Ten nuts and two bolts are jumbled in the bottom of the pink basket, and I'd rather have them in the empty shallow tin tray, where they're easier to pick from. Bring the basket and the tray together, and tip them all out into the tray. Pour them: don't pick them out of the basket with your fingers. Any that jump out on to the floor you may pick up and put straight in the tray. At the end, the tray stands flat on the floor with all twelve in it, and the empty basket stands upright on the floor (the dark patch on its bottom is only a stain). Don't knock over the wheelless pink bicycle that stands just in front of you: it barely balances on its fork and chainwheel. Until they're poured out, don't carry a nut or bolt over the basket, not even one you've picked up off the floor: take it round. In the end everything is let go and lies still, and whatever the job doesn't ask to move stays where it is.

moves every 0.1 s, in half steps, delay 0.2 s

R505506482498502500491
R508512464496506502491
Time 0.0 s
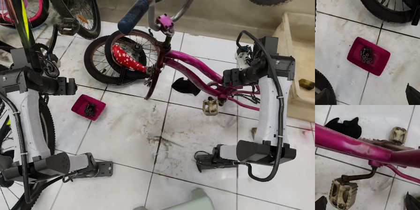C562 R580648362499588547600498506092 L403646352495587549600502505092

R519524433496510500486
R524530407496512498490
R541546394496510490486
R555562393497506482490
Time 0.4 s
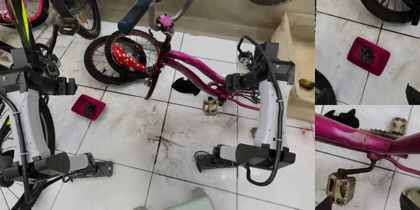C562 R581651358500590544600499503078 L403646352495587549600502505092

R571582403489502477486
R580592416483498475490
R586602426475496479486
R588606428471494483491
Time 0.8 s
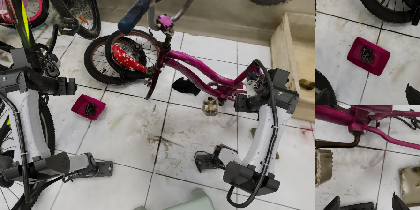C562 R592664338511592538599492491058 L403646352495587549600502505092

R586610428468490490486
R584616428466488496490
R580616424470484499491
R574614419474480499500
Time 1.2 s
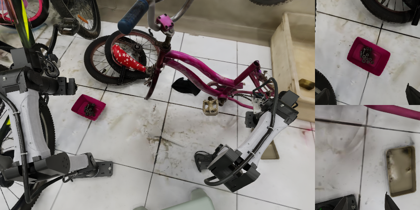C562 R608683326518596523598485486040 L403646352495587549600502505092

R562598423480478497500
R553584430484476497500
R538550454488476493500
R529524471492478492500
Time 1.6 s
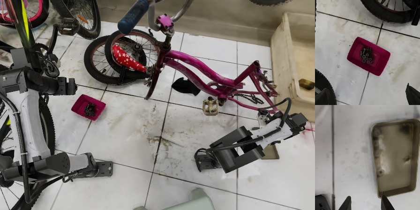C562 R621702313518598512598483489033 L403646352495587549600502505092

R517504489498482494500
R508502494498488496500
R502502498500492500500
hold
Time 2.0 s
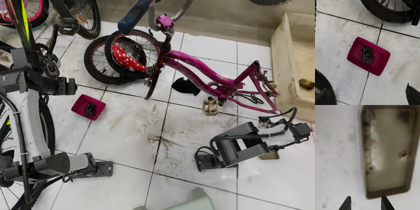C562 R626706308520597509598480497033 L403646352495587549600502505092

hold
hold
hold
hold
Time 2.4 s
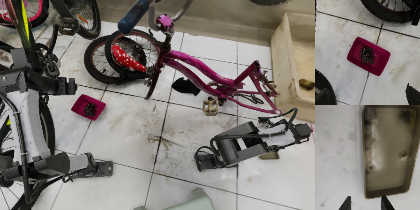C562 R626706308520598509598480499033 L403646352495587549600502505092

R500502504
R496516504500500502500 L506510496500502504489
R492532502500500506500 L512522495498506506489
R488552499500500508500 L520546493497512514484
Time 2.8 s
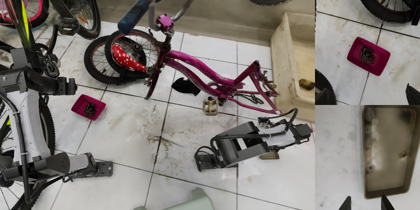C562 R626707308520597510598480500033 L404647352496587549600502505089

R488562499500498506500 L526558493497518522489
R494564504 L535584488496524532484
R498564506 L537604488496528540488
R498548506 L537618484498530546484
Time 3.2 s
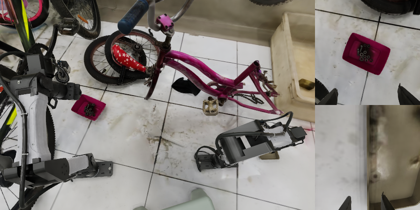C562 R626715308519598509598481500033 L408657352495589546600507497069

R494534506 L533618484502528548489
R496518504500500502487 L529616481506528548484
R496520504500500502487 L527614479508528548488
R488522501498500504480 L521596479510526545494
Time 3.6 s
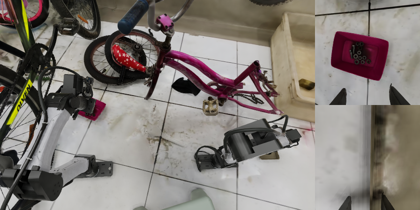C562 R627722308519598510598481500030 L417680350487587547594526478047

R486524501498500506486 L515580481512522541500
R484524499498500508488 L504546490513514531500
R480524501498498510495 L498524498509508522500
R478526501498500510500 L496502506509502514500
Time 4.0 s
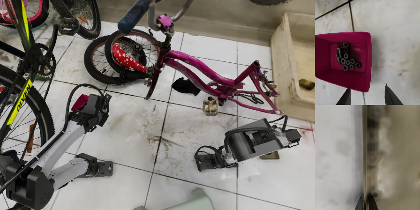C562 R629722309522597511598478500004 L423699347478583552582544464039

R474530499495500512500 L496494506508502508500
R486502501498500506500 L496494504506500506500
R496472504500500500497 L498494502504500504500
R498444504 L498494504
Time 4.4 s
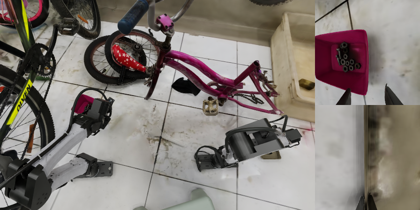C562 R630722309524597511597476500003 L423702346474580554579550464039

R502420504 L500494504
R512426507500500494498 L500494504
R518442507502502492498 L500494504
R514464505500502494498 L500494504
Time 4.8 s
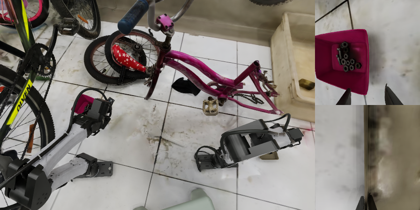C562 R626717308517598510598483501003 L423702346474580554579550464039

R512474505500502494498 L500494504
R518474507502500490498 L500494502
R518474507502500490498 L500496502
R516474507502500490498
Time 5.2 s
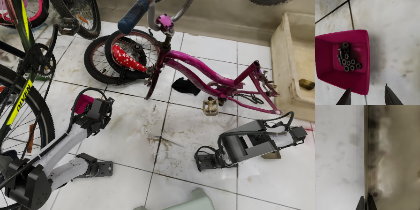C562 R626714308517598509599483501003 L423701347473579555578551464039

R516476507502502492498
R516476505502502492498
R516476505502502492498
R516476507502500492498
R516476507502500492498
R516476507502500492498
R516476507502500492498
R516476507502500492498
R516476507502500492498
R514480507502500492498
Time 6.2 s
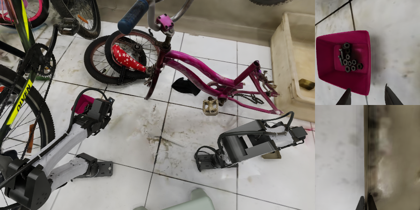C562 R626714308517598510599483501003 L423701347473579556578552465039

R508486504
R502494502
R502496502
R502496502
